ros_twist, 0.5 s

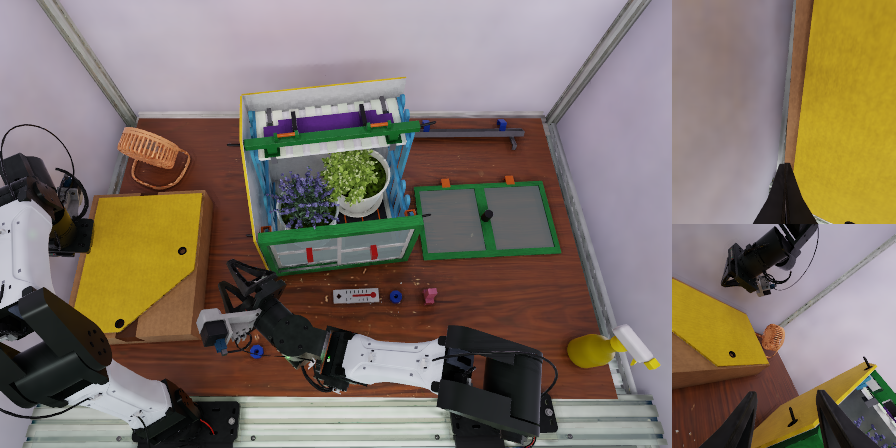R 223 194 216, 69 72 2, 44 -44 78, 51. L 311 536 141, 5 36 -93, 7 -93 -36, 0. Camera 9 11 875, 42 0 -91, -2 -100 -1

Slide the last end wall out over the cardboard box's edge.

right_twist: {linear: {x: -0.016, y: 0.003, z: -0.074}, angular: {x: -0.32, y: -0.49, z: 0.36}}
right_gripper: {position: 0.052}
left_twist: {linear: {x: -0.002, y: -0.003, z: -0.025}, angular: {x: -0.04, y: 0.07, z: 0.00}}
left_gripper: {position: 0.000}
